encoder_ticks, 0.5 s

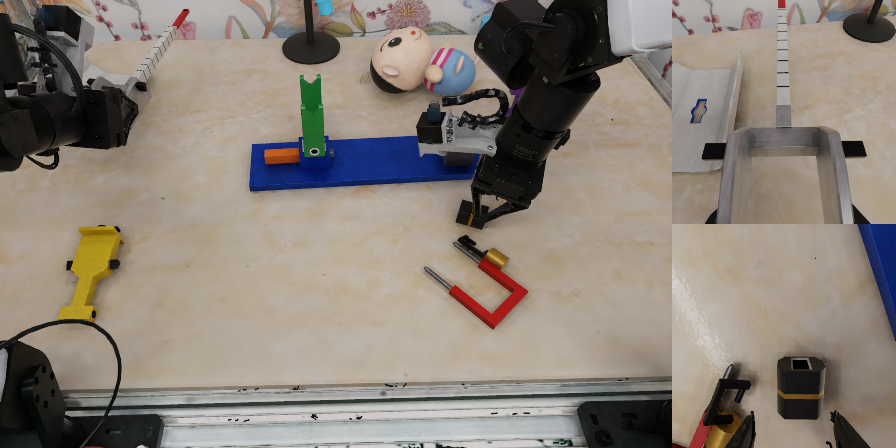R joints 25 95 60 -47 -7 -42, 274 -159 51, 7 15 -99, 92 -39 1, 46. L joints 8 79 33 15 15 9, 387 318 118, 86 -13 -50, -15 -99 0, 56. Camera -111 36 481, 63 -1 -77, -2 -100 -1
2328,3133,2731,1509,1974,1569,46,2143,2947,2420,2220,2222,2145,56

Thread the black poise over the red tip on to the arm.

2328,3133,2731,1509,1974,1569,45,2158,2756,2511,1854,2346,2280,41
